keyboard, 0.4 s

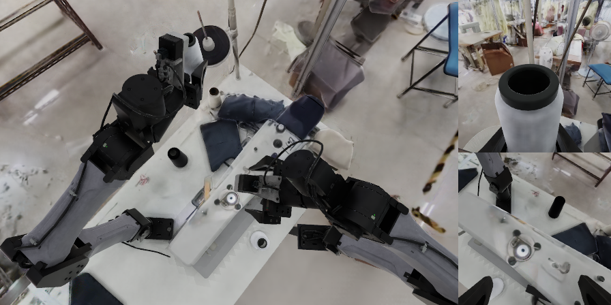R 39 582 64, -70 70 13, 13 -5 99, 91. L -86 463 319, 38 22 90, 92 1 -39, 46. Camera 890, -2 97 25, 100 2 0

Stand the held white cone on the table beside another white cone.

R> a5 r30 w37 k1 e2 L> d3 f37 s45 k1 e11 j1 x19
